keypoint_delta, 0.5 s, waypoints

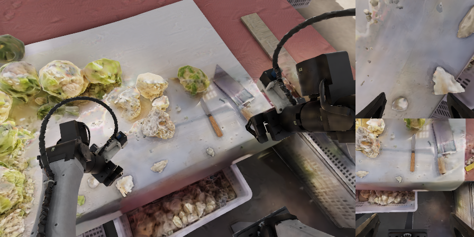R 227 451 223, -18 90 39, 91 1 41, 93. L -216 664 159, 17 97 16, 78 -3 -63, 85. Camera 746, 1 89 45, 100 -1 0

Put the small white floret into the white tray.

L507490456485502476538497511
